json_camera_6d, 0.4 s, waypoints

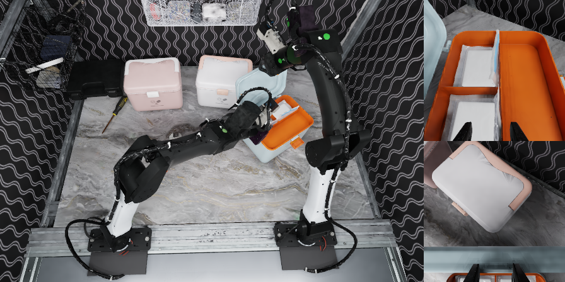R 171 -242 802, -36 -7 93, 82 -50 28, 31. L 188 -59 870, 70 -19 69, 56 74 -37, 39. Camera 897, 1 -46 -89
{"right": {"position": [0.171, -0.242, 0.802], "rotation": [-0.446, -0.864, -0.234, 0.821, -0.499, 0.277], "gripper": 0.031}, "left": {"position": [0.188, -0.059, 0.870], "rotation": [0.444, -0.645, -0.622, 0.564, 0.741, -0.366], "gripper": 0.039}}

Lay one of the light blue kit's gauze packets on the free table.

{"right": {"position": [0.172, -0.242, 0.802], "rotation": [-0.442, -0.865, -0.236, 0.822, -0.496, 0.279], "gripper": 0.027}, "left": {"position": [0.190, -0.055, 0.877], "rotation": [0.445, -0.655, -0.611, 0.564, 0.735, -0.377], "gripper": 0.039}}
